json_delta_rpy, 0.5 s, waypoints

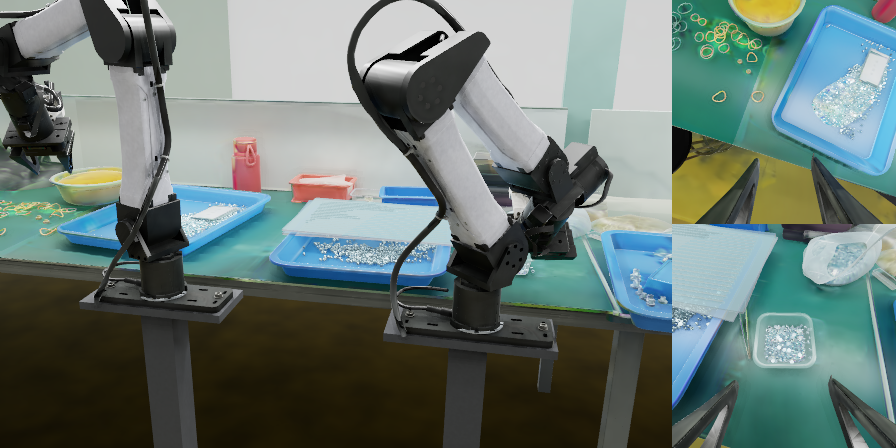R 213 -291 53, 73 16 -67, 23 -97 1, 92. L 181 529 165, 53 14 -84, 30 -96 2, 51. Camera -807 -226 418, 93 22 -30, 23 -97 0

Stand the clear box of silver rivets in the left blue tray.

{"right": {"position": {"x": 0.0, "y": 0.1, "z": 0.1}}, "left": {"position": {"x": 1.9, "y": 2.4, "z": 14.5}, "rotation": {"roll": 1.9, "pitch": -0.9, "yaw": -0.7}, "grip": 0.55}}
